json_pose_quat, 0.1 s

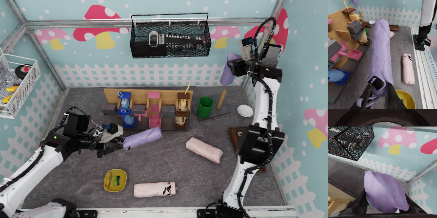R 566 -390 338, 86 31 -41, 35 -94 1, 56. L 241 99 195, 20 -81 -54, -97 -23 -1, 29. Camera -116 -70 882, 61 0 -79, -1 -100 0
{"right": {"position": [0.566, -0.390, 0.338], "rotation": [0.090, -0.827, -0.151, -0.534], "gripper": 0.056}, "left": {"position": [0.241, 0.099, 0.195], "rotation": [0.293, 0.689, -0.545, 0.377], "gripper": 0.029}}

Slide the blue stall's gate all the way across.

{"right": {"position": [0.567, -0.390, 0.332], "rotation": [0.093, -0.831, -0.149, -0.528], "gripper": 0.017}, "left": {"position": [0.242, 0.098, 0.196], "rotation": [0.293, 0.688, -0.546, 0.378], "gripper": 0.000}}
